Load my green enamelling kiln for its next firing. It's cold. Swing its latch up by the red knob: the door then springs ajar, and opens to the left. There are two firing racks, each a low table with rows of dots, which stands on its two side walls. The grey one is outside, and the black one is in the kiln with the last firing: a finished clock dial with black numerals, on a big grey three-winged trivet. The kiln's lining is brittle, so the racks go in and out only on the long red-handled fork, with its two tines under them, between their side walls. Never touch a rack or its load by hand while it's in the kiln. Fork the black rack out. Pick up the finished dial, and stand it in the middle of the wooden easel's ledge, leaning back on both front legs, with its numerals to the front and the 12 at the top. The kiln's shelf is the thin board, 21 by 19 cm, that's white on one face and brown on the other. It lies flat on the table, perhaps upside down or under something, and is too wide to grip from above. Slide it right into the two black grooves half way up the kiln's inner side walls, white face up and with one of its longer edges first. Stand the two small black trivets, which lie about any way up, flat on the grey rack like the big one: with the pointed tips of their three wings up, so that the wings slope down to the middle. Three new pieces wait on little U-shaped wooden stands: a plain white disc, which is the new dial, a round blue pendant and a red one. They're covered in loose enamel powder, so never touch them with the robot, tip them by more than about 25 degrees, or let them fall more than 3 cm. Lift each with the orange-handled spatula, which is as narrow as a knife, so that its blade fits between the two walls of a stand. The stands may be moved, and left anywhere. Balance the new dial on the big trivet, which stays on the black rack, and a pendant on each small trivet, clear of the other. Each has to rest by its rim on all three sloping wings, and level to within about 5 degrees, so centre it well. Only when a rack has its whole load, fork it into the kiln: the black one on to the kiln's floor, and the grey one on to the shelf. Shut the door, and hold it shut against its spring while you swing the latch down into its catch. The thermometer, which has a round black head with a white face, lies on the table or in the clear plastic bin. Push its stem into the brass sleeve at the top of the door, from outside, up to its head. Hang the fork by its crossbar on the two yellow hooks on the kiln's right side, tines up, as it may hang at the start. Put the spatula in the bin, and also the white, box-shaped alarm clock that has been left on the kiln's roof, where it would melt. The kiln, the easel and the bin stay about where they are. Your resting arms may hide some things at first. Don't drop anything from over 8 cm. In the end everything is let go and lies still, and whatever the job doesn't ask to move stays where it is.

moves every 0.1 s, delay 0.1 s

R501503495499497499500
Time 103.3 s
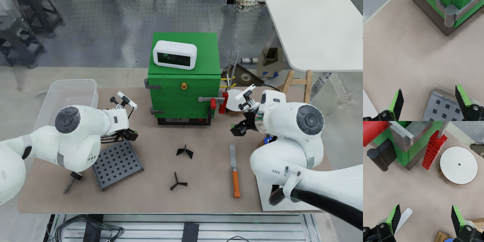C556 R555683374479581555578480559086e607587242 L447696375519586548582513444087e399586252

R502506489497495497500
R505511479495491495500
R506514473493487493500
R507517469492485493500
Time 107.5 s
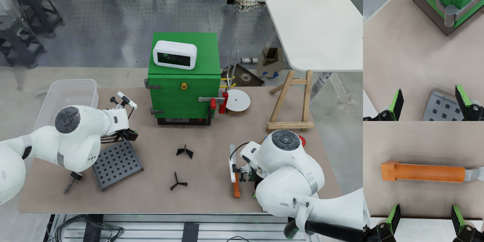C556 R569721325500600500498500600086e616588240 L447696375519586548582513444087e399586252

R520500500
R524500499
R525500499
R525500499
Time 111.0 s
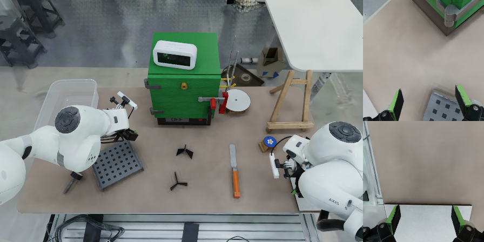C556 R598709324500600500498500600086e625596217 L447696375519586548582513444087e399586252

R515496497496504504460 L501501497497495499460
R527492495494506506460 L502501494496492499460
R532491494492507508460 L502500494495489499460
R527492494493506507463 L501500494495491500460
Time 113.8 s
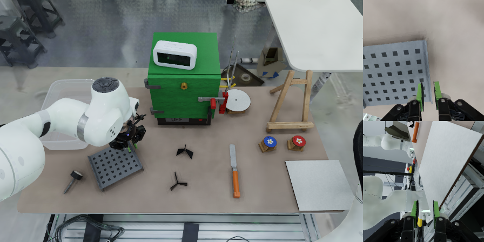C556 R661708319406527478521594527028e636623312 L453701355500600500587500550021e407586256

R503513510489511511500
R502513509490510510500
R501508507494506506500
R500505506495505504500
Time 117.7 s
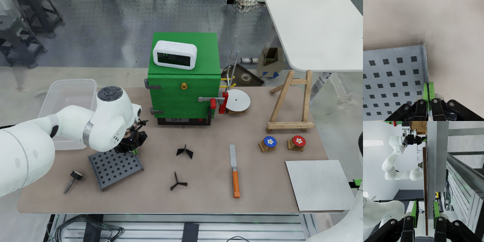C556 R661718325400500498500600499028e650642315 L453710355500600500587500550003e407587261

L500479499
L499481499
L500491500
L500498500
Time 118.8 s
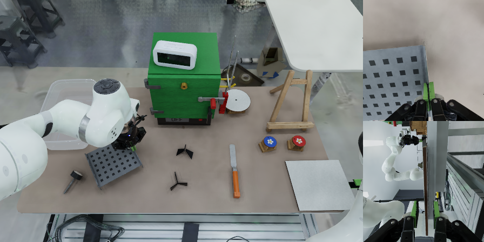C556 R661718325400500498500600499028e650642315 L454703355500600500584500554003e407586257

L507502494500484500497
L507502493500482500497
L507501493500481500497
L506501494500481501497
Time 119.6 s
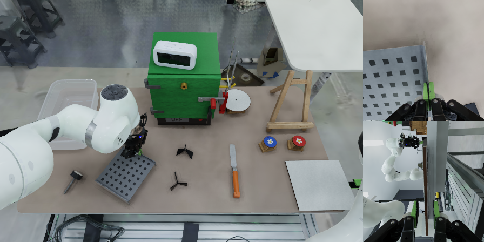C556 R661718325400500498500600499028e650642315 L460704350501600499544500590003e409586256

L507502493500481501497
L506502493500481501497
L506502494500482501497
L506501494500483500497
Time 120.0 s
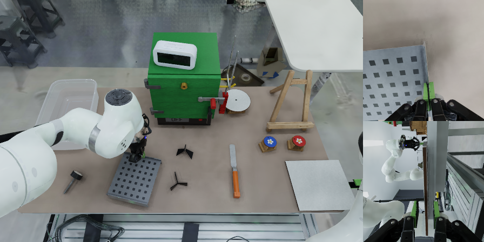C556 R661718325400500498500600499028e650642315 L463705347501600499517501599003e409586254

L505501495500485500497
L503504497500491500497
L501508498500496501497
L500509500500497500497
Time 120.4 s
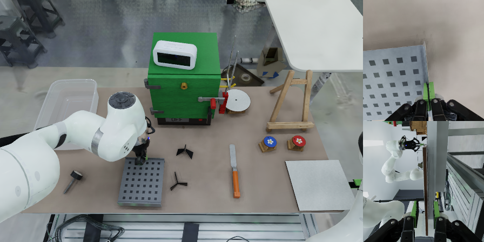C556 R661718325400500498500600499028e650642315 L465707346501600499502501600003e410587254

L500508501
L499507500
L499508499
L499507500
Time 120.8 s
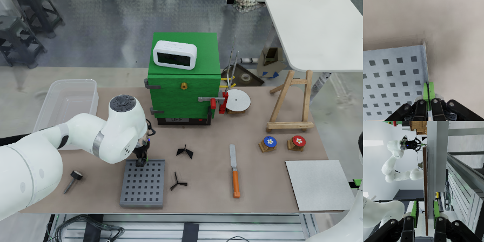C556 R661718325400500498500600499028e650642315 L465710346501600499501501600003e410587256

L499504501
hold
hold
hold
L500501501500500501517
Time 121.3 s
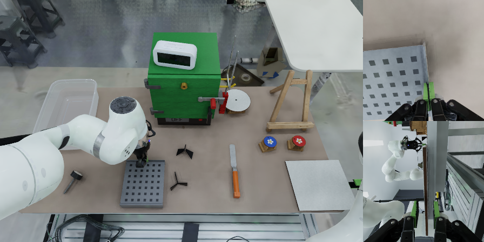C556 R661718325400500498500600499028e650642315 L465710346501600499501501600003e410587257

L500501500500500501517
L500501500500500500515
L500501499500500500506
hold
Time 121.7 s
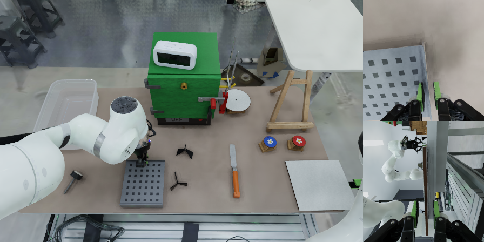C556 R661718325400500498500600499028e650642315 L465710346500600500501500600020e410587256

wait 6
L500494499
L500488499
L500477499
L500471501
L499475501
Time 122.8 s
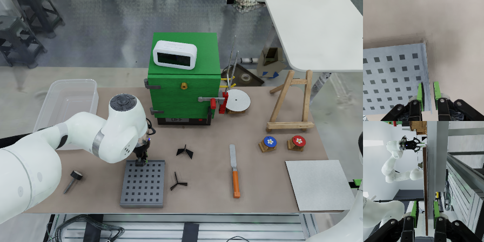C556 R661718325400500498500600499028e650642315 L465705346500600500501500600020e410587254

L500482501
L500491500
L500495500
L500497501
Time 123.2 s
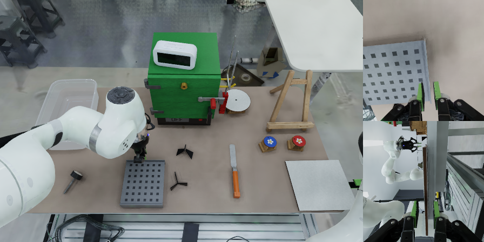C556 R661718325400500498500600499028e650642315 L465700346500600499501501600020e410587250

L500497501
L500497502
L500497501
L500498501
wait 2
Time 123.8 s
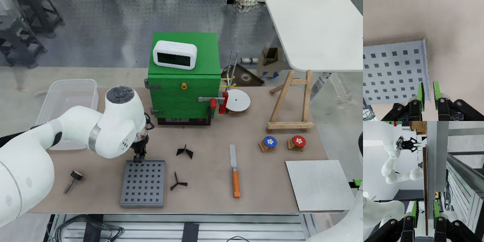C556 R661718325400500498500600499028e650642315 L465699346500600500501500600020e410587250

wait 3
L502499500501503501500
L505499501502506502500
L508500502504510503500
L511501502505514504500
L513502503505516504500
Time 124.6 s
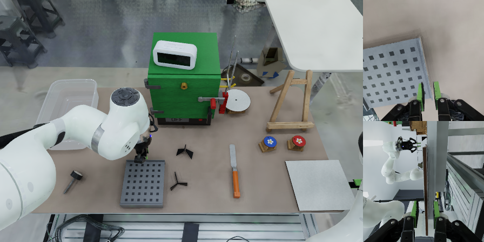C556 R661718325400500498500600499028e650642315 L468699346497600505516496599020e410587250

L513502503506517504500
L513501504506517504500
L513502503506516505500
L513502503505516505500
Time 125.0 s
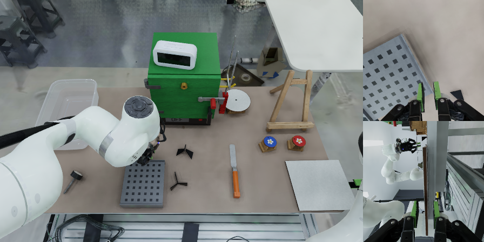C556 R661718325400500498500600499028e650642315 L472699347493599513538490592020e411587250

L513502504505517504500
L513501504505517504500
L514501503506517504500
L514502503506517504500
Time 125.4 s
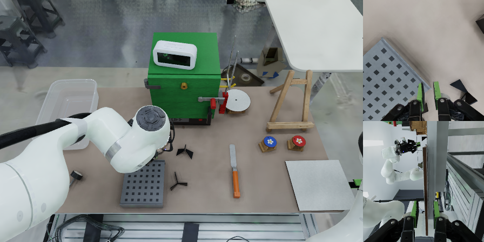C556 R661718325400500498500600499028e650642315 L478698348491597524563487576020e411587250

L513502503506517504500
L513502503505516504500
L514501503505516504500
L514502503505517504500
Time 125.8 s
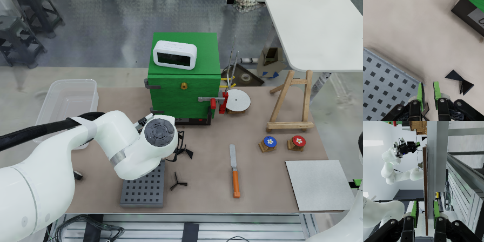C556 R661718325400500498500600499028e650642315 L484698349492594534581486557020e412587251

L514502503506517504500
L514502502506517503500
L514501502505517503500
L514502503505517504500
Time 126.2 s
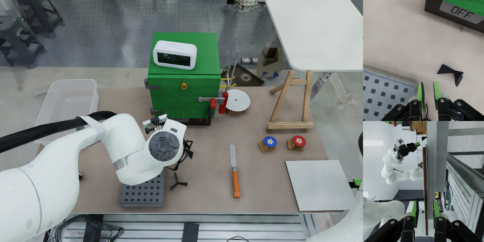C556 R661718325400500498500600499028e650642315 L489698349497590543594487533020e412587252

L514502503505517504500
L515502502506517504500
L513501503505517504500
L514502502505516504500
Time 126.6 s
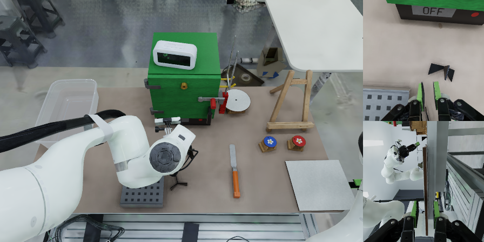C556 R661718325400500498500600499028e650642315 L495698350503586550599492507020e413587253

L513502502504514503500
L510502502503510502500
L508501502503509501500
L508501502503510502500
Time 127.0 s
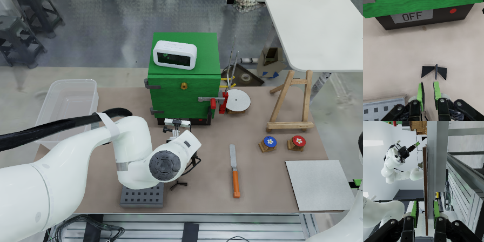C556 R661718325400500498500600499028e650642315 L499698351508584554599497490020e413587255

L508502501503510502500
L506502500501506501500
L506501501501505500500
L506501501501506501500
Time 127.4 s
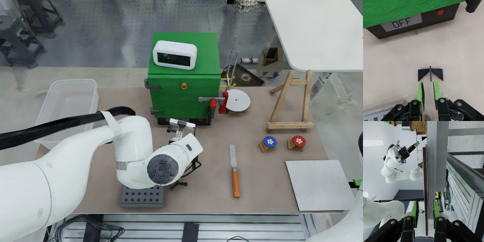C556 R661718325400500498500600499028e650642315 L501698351512582556598500479020e413587256

L505502500501504500500
L503501500
hold
hold
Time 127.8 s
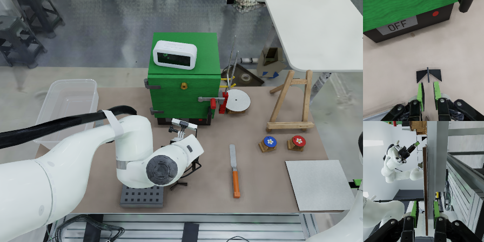C556 R661718325400500498500600499028e650642315 L502698351514582556597500476020e414587256

hold
hold
hold
hold
hold
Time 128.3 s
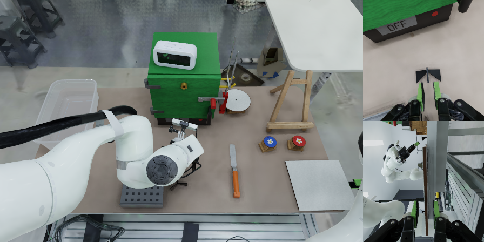C556 R661718325400500498500600499028e650642315 L502698351514582556597500476020e414587258

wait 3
L500505503
L501510506
L502513509
L503512510
L503511509
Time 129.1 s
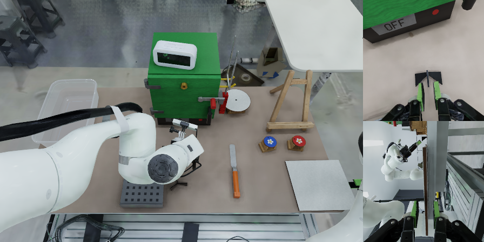C556 R661718325400500498500600499028e650642315 L503703354514582555597499476020e414588264

L503511508
L502511508
L501510508
L501506504500500500480
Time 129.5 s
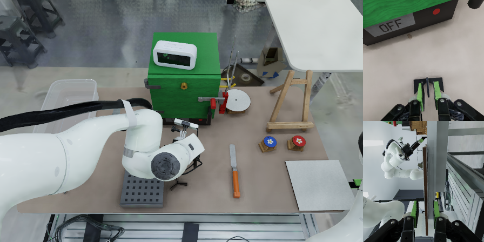C556 R661718325400500498500600499028e650642315 L503708357514582556597499476020e414589272

L500501501500500500480
L499498500500500500484
L499499500500500501492
hold
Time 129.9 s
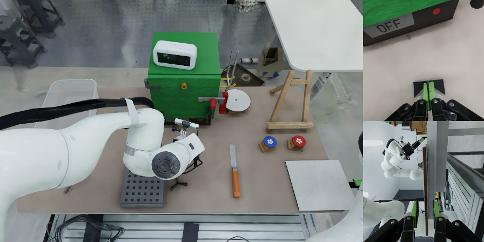C556 R661718325400500498500600499028e650642315 L504708358515582555597499476003e414590274

hold
hold
hold
hold
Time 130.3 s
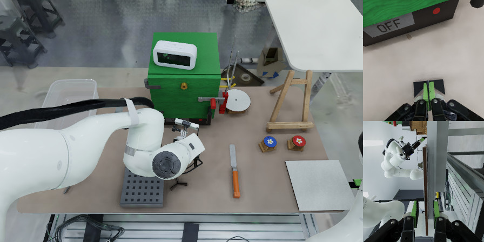C556 R661718325400500498500600499028e650642315 L504708358514582555597500476003e414590274

hold
hold
L500492500
L500484500
L500480499
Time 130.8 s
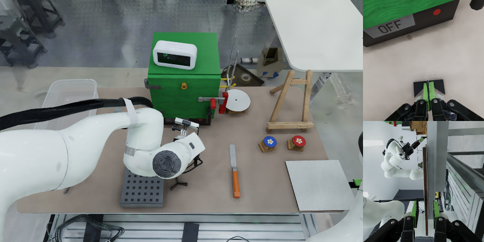C556 R661718325400500498500600499028e650642315 L504705358514582555597500476003e414589271

L499483498
L500492498
L500498500
L500502499
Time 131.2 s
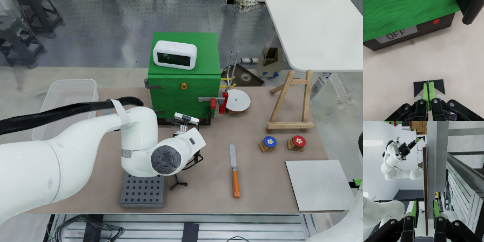C556 R661718325400500498500600499028e650642315 L503700358514582556597500476003e414588265

hold
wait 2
L498499499498499498497
L496496498496497496497
L490490496492493494497
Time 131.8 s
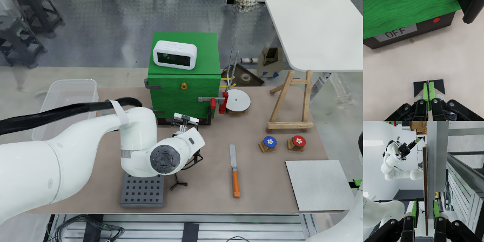C556 R661718325400500498500600499028e650642315 L503700357515583553598496478003e414588263

L488485493489491493497
L487484490487490493497
L486486490487490493497
L486488491487490492497
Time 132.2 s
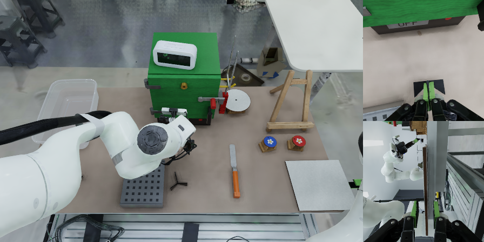C556 R661718325400500498500600499028e650642315 L498694355517590541599483495003e411587255

L486488491487490491497
L486490491487490492497
L487491490487490492497
L488493491487490492497
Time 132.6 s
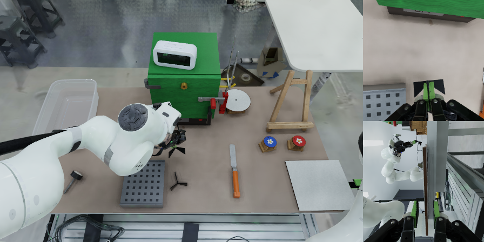C556 R661718325400500498500600499028e650642315 L492690352523594527595473516003e407586251

L488494491487491491497
L488495491487491491497
L487495491487490491497
L487497491487490492497
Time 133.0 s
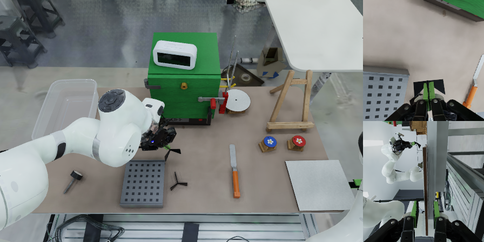C556 R661718325400500498500600499028e650642315 L486688349532594512587466537003e404586249

L488498491488490492497
L488499491488490491497
L488500491488490491497
L487501491487490491497
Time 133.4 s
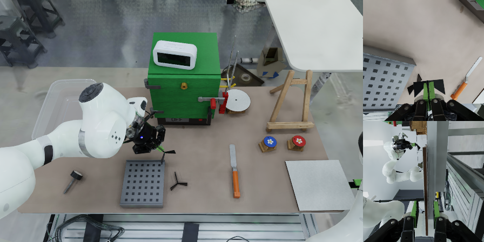C556 R661718325400500498500600499028e650642315 L480688346542591501575465556003e402586248

L488502492487490491497
L488504492487490491497
L488504491488490491497
L488505491488490491497
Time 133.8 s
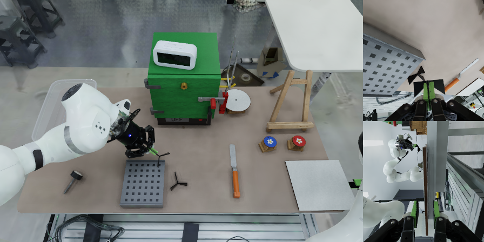C556 R661718325400500498500600499028e650642315 L475690344553584492560469574003e399586248

L487506492488489491497
L487508492488489492497
L488509492488490492497
L489511493487490491497
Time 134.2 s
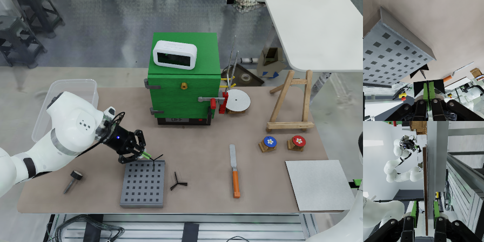C556 R661718325400500498500600499028e650642315 L469693340565575487543478587003e398586249

L488512494487490491497
L488515494488490491497
L489514493489490491497
L494509496494494494497
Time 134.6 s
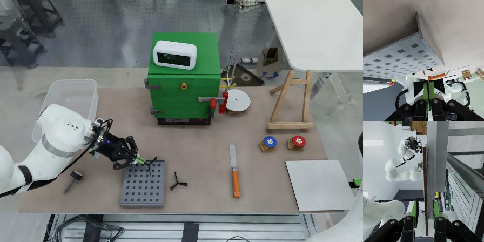C556 R661718325400500498500600499028e650642315 L464699338576564485526491596003e397586253

L495507497495496496497
L496506498493495495497
L495508497495496496497
L497508499498498498497
